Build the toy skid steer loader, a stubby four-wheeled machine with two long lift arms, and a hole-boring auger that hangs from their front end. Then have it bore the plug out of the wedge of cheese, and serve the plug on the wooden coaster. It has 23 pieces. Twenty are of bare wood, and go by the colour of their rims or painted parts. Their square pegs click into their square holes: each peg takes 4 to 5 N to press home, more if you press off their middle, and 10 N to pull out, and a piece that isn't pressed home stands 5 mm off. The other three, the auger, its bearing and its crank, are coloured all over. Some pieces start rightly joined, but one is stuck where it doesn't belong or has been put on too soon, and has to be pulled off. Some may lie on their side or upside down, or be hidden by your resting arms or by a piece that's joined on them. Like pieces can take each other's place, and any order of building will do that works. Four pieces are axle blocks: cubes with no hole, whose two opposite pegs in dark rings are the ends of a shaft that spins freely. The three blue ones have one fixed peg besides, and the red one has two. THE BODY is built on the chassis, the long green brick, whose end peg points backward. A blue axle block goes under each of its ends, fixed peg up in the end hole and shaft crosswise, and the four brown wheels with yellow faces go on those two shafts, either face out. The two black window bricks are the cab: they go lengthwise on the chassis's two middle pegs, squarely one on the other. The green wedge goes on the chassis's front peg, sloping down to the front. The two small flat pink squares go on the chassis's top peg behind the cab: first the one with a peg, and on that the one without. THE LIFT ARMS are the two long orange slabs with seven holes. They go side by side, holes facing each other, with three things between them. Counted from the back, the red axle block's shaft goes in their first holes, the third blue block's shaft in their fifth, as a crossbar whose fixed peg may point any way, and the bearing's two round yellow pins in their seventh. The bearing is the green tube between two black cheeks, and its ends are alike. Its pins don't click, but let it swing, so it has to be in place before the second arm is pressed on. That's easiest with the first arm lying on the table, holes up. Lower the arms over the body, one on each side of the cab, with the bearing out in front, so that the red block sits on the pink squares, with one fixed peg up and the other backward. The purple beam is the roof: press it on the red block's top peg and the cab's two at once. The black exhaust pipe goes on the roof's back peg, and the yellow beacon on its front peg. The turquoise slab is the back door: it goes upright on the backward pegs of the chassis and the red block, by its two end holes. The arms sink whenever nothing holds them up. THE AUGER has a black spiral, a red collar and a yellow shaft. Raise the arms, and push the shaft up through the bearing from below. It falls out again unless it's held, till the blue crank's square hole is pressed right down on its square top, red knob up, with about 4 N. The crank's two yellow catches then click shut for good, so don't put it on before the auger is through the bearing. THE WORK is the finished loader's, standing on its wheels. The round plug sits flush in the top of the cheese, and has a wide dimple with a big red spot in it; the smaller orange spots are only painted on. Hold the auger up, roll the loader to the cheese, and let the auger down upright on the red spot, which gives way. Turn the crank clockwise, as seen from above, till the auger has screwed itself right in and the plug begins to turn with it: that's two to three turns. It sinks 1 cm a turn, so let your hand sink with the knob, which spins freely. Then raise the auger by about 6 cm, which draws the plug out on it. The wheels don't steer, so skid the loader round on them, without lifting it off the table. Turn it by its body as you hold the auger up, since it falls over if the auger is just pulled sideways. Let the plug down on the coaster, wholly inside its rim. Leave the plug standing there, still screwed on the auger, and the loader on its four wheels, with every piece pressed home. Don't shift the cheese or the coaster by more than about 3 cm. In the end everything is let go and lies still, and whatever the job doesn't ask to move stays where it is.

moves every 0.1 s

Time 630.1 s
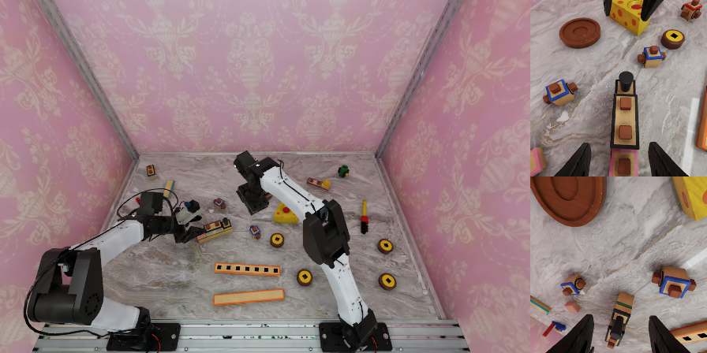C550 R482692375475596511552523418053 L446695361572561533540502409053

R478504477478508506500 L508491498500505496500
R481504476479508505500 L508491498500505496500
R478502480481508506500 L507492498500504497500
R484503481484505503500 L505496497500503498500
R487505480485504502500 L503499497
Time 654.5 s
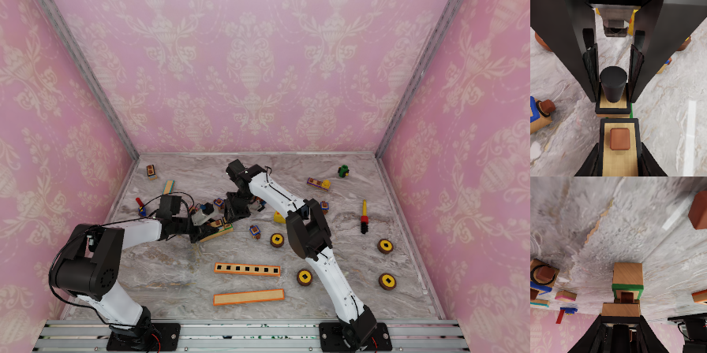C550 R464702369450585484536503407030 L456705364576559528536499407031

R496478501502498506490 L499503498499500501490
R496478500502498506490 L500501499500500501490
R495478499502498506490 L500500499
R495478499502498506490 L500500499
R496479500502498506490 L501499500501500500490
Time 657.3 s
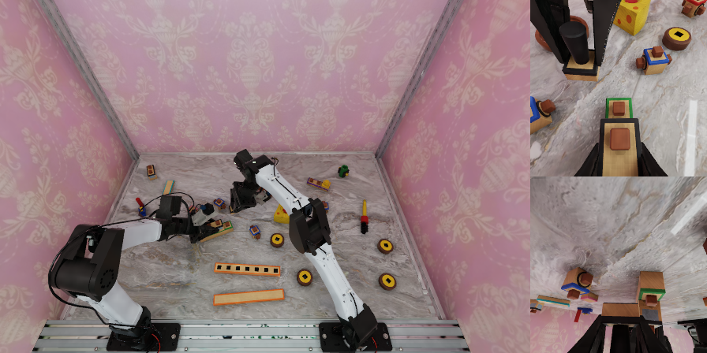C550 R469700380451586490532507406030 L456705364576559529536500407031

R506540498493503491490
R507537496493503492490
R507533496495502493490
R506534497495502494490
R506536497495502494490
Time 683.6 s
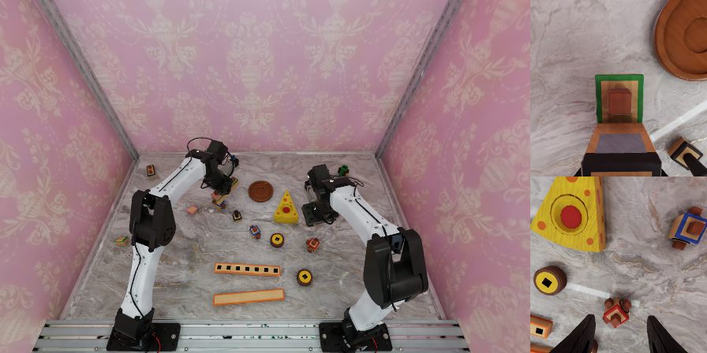C550 R542692362493598519597501525050 L460702403517596523581499442031

hold
L500502500
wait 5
L500497500
L500492501500499500490
L500492501
L500492501
L500490501
L500488501
L492488501
L485488501
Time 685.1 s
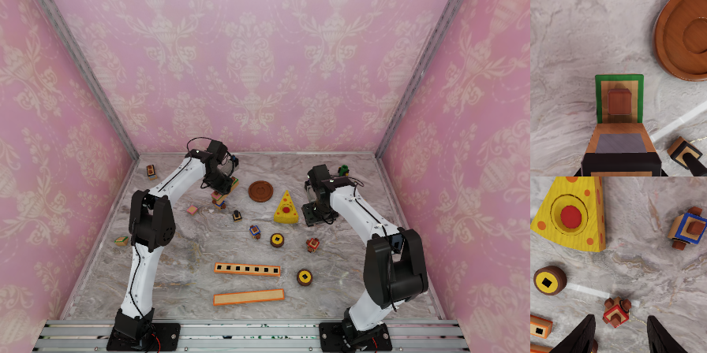C550 R542692362493598519597501525050 L460702403518596523581499442031

L481489501
L483489500
L486488498
L486488497
L485488497
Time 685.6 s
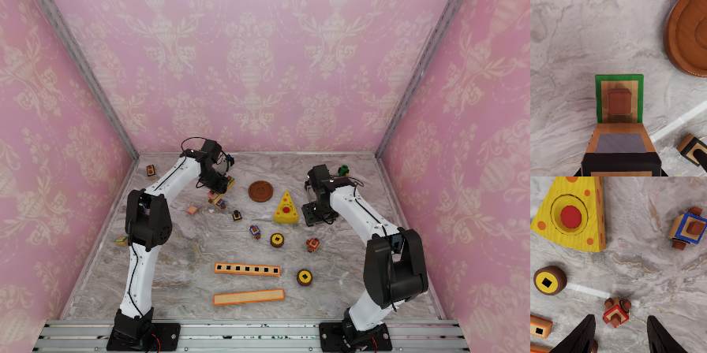C550 R542692362493598519597501525050 L456702404519595523581498442031

L483489497
L482489497499500503490
L482489497499500503490
L485488496500500503490
L486489496499499504490
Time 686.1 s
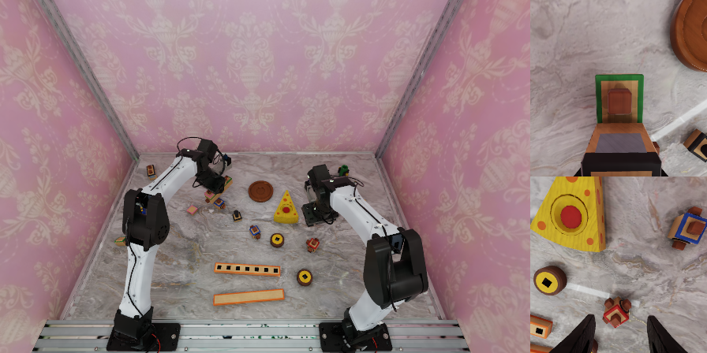C550 R542692362493598519597501525050 L453702404520595523581497441031

L487489496499499503490
L491486497
L494486498
L495486498
L496486499
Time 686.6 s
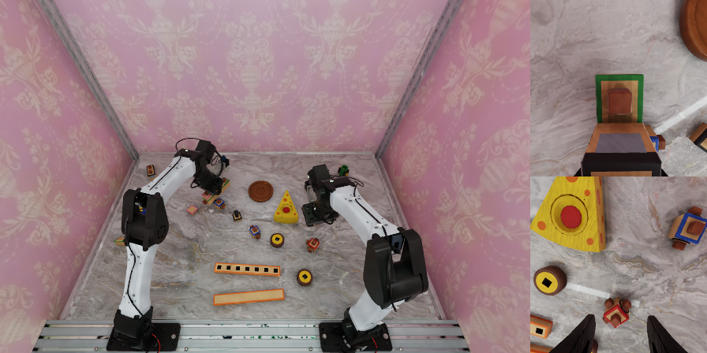C550 R542692362493598519597501525050 L451703403518596520581497442031

L497485501
L499485503503499500490
L500487503503500500490
L500490502
L501495501
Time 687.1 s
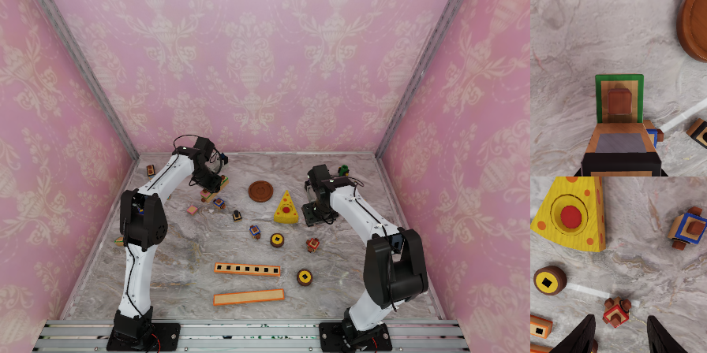C550 R542692362493598519597501525050 L450699403517596522581499442031

hold
L501502500
L501503500
L501503500
L501503500
L501502500
L500502500
L500502501
L500502500
L500502500
L511502500
L519502500
L519502501500500500490
L523507498
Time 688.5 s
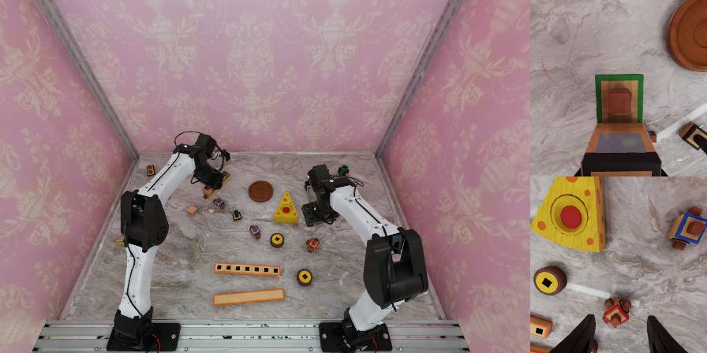C550 R542692362493598519597501525050 L454695405518595526581501441031

L520514496496501500490
L516517496496500501490
L513519497495499501490
L512519497495499501490
L510518498495499501490
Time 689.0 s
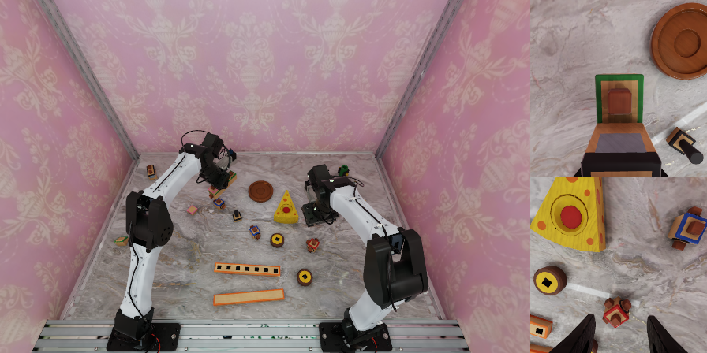C550 R542692362493598519597501525050 L459694404519595526580501440031

L507518497496499501490
L504518497496499501490
L503521496496499501490
L502524496496499501490
L502527495496499501490
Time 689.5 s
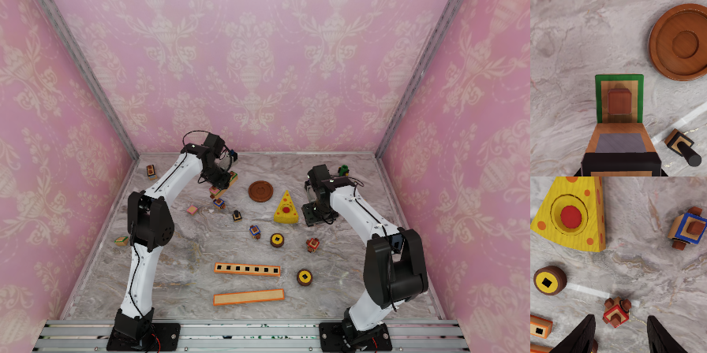C550 R542692362493598519597501525050 L460695404519595525580500440031

L503525496496499501490
L503520498497499501490
L504515500
L504515499
L504515499
L504515499
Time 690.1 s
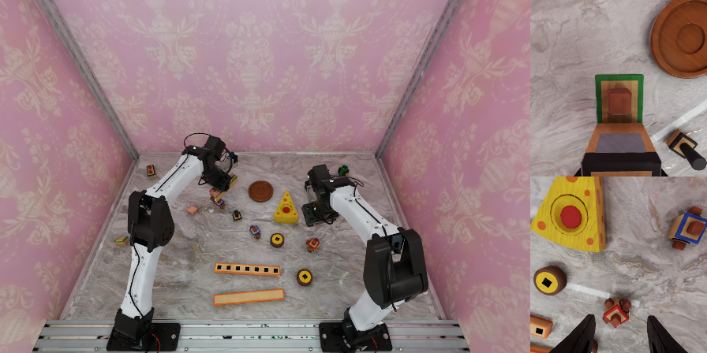C550 R542692362493598519597501525050 L460697403518595524580500440031

L503515499
L502514498
L500512498
L499508498
L499503499
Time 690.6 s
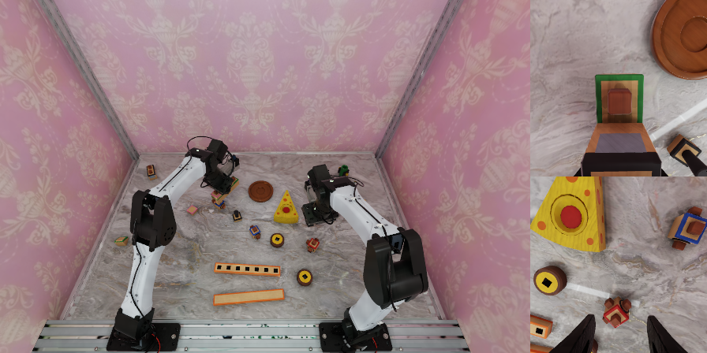C550 R542692362493598519597501525050 L461701403517596522580499440031

hold
L500498501
hold
hold
L500498500
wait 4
L500500501
L500502501
L500502501
L500503501
L500504501
L500506501
L500510500
L499513499499500500490
L499515498
L499512499499500500490
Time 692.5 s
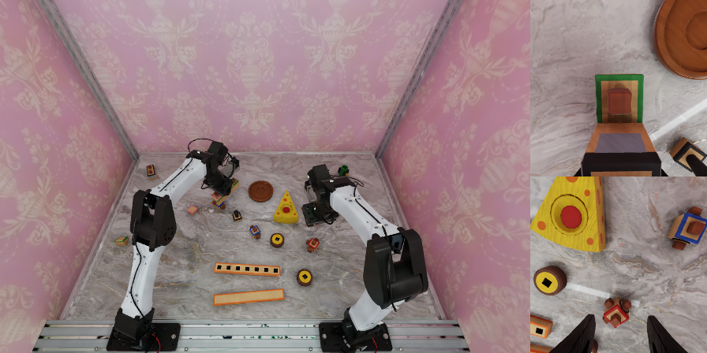C550 R542692362493598519597501525050 L461704403517596522580499440031

L499513500498500500490
L499515498
L499515498
L499515498
L499515498
L499515498
L499515498
L499513498
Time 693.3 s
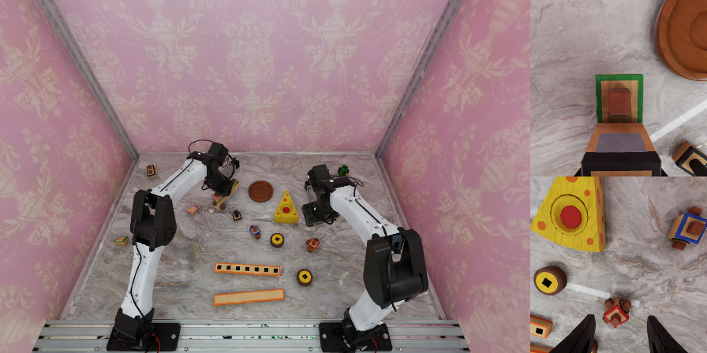C550 R542692362493598519597501525050 L461705403517596522580499440031

L499510498
L499510498
L499510498
L499510498
L499510498
L499510498
L499510498
L499510498
L499510498
L499510498
L499505499499500500490
L500500500500500500490
L500486500
L500471500
L501459496500502500490
L502448491501504500490
L504446480501507500490
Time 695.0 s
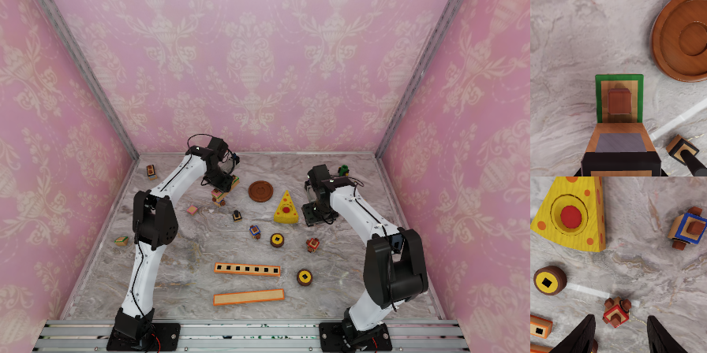C550 R542692362493598519597501525050 L461699404517596522580499440031

L507448471500508500490
L510449462501510499490
L513442459503510498490
L514442456505510497490
L514447457505510496490
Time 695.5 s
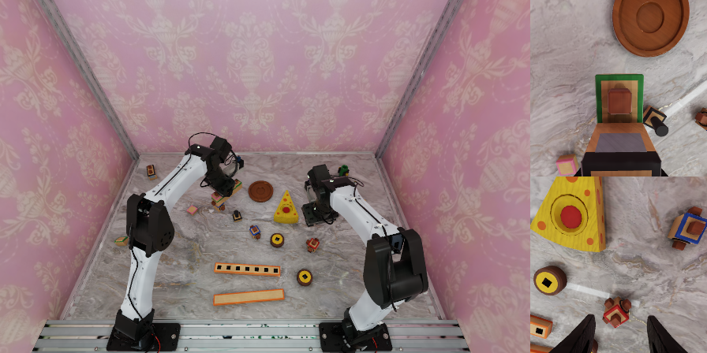C550 R542692362493598519597501525050 L465691391517597517574499432031

L514458455504510497490
L515466458504510496490
L516472459505509496490
L517474461506509495490
L518476462507509495490
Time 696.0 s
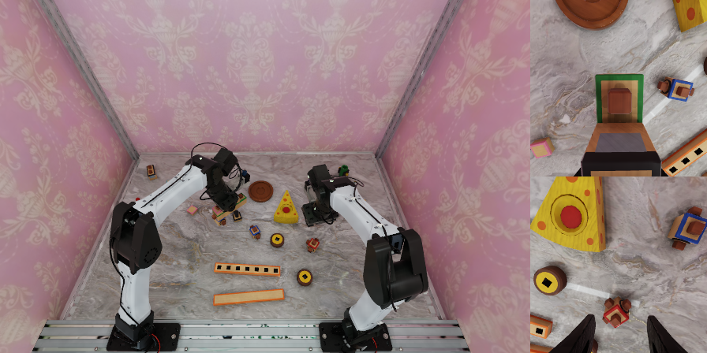C550 R542692362493598519597501525050 L469689373517598512566498424031

L518478465507509494490
L517484467507508494490
L516489468506508494490
L512486480506505494490
L512488486506505494490
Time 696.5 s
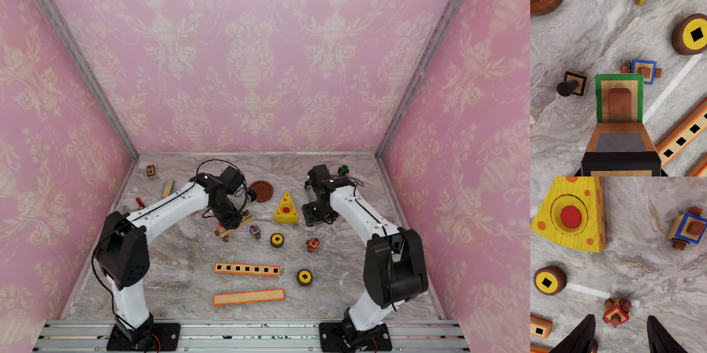C550 R542692362493598519597501525050 L474693360518598511557498418031

L511490490507504494490
L510492487506505494490
L509487490505504494490
L509485496506503494490
L508484499506503494490
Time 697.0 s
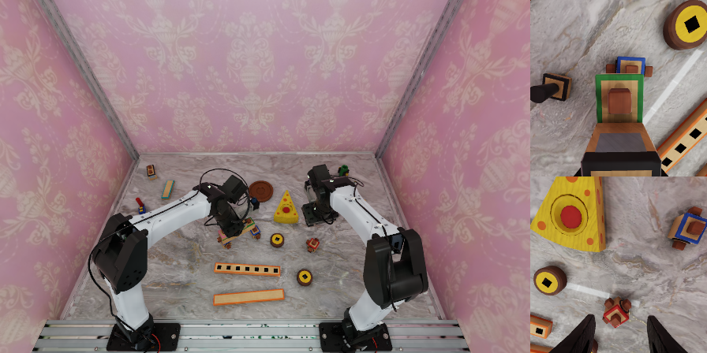C550 R542692362493598519597501525050 L475699356520597511554498416031

L507486498506503494490
L506487497505503495490
L506484498505503495490
L507482499505504494490
L507485498505504495490
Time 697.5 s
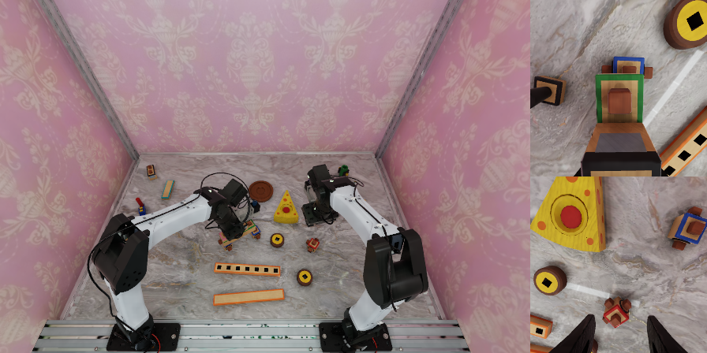C550 R542692362493598519597501525050 L476701356521597512553499415031

L506486496504504495490
L505486496503503496490
L505487495503504496490
L504487495502503497490
L504487495502503497490
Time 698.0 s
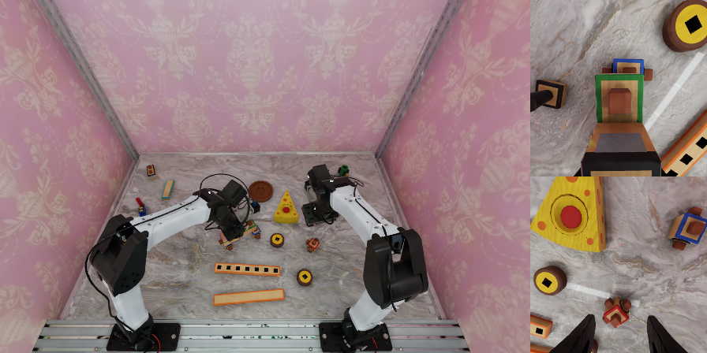C550 R542692362493598519597501525050 L476701356522597514553500415031

L504486495502503497490
L504486495502503497490
L504486495501503497490
L503486496502502497490
L502487497501502498490
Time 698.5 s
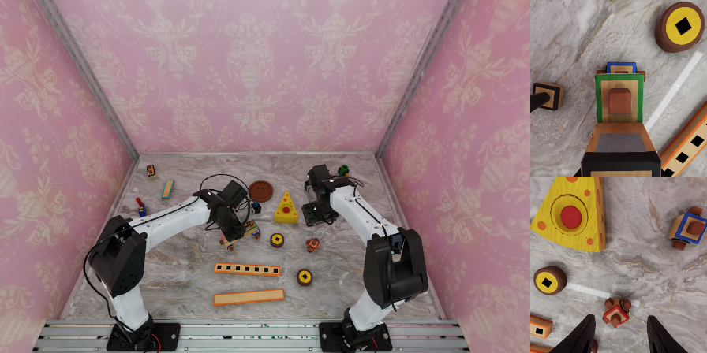C550 R542692362493598519597501525050 L477700355524596514551500414031

L500490499
L500495499
hold
L500498502
L501498503
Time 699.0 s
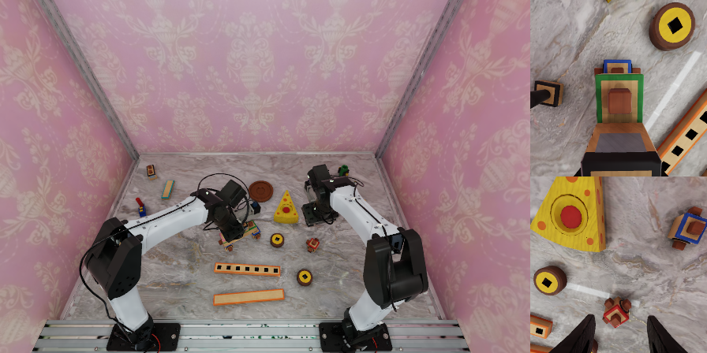C550 R542692362493598519597501525050 L477699354524596513550499413031

L502498503
L502498503
L502499503
L501500502
hold
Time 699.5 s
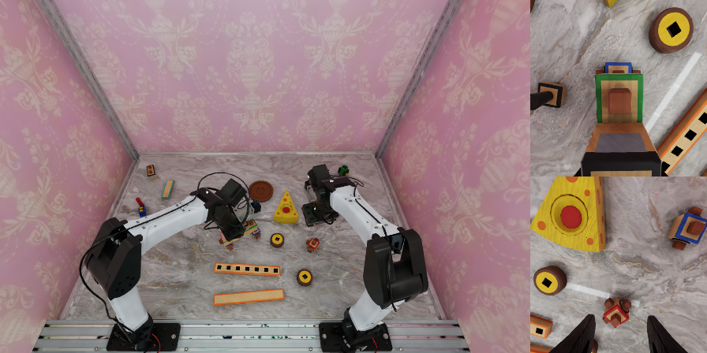C550 R542692362493598519597501525050 L477698354525596514550500413031

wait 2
L504501503
L507501505
L509502506
L507510503
L503516499
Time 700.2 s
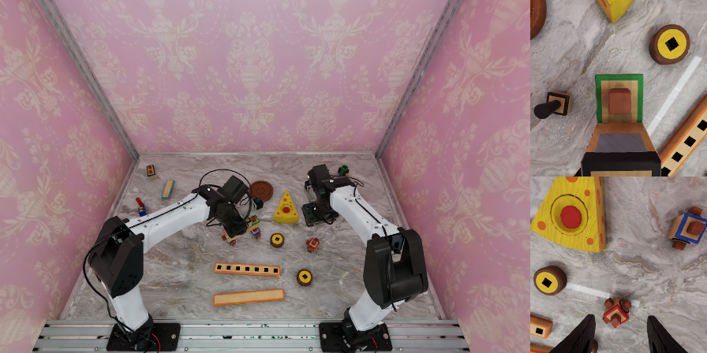C550 R542692362493598519597501525050 L480696356526595515549501413031

L500518497
L500518498
L500517498
L499517497
L499517496
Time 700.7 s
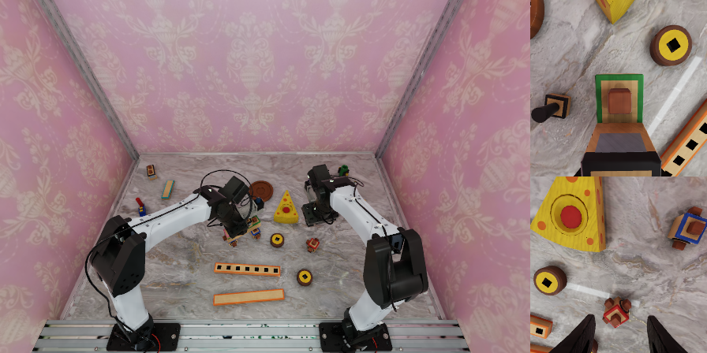C550 R542692362493598519597501525050 L480697357526595516549501413031

L498517496
L498516496
L498516496
L498514496
L499509498
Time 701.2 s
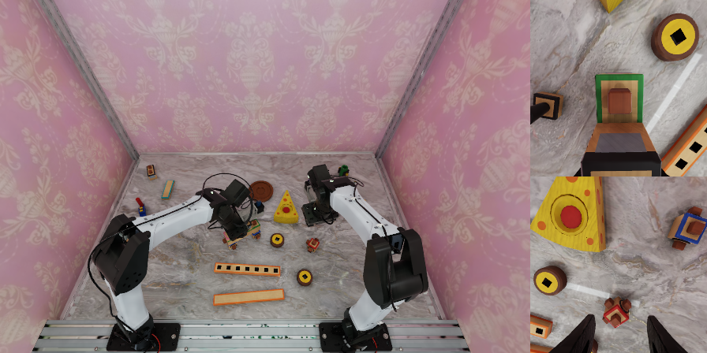C550 R542692362493598519597501525050 L480701356525596513549499413031

L500502500
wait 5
L499500500
L499501500
L499503500
L499503500
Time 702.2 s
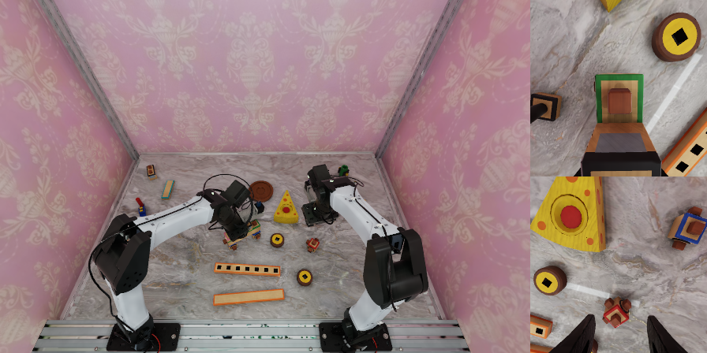C550 R542692362493598519597501525050 L480702356525596514550499413031

L499504500
L500504501
L500505500
L500504500
L499504500
